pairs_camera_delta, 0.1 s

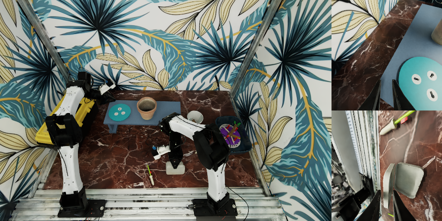R 46 273 812, 0 96 28, -5 -28 96, 25. L -319 -72 976, 64 15 76, 48 70 -54, 21. Camera 882, 2 -62 -78

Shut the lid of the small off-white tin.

R: position x=+4 y=-17 z=-10 rotation rx=+2.9 ry=+0.3 rz=-0.1 grip=-25 | L: position x=+0 y=+0 z=+0 rotation rx=+0.0 ry=+0.1 rz=+0.0 grip=-1
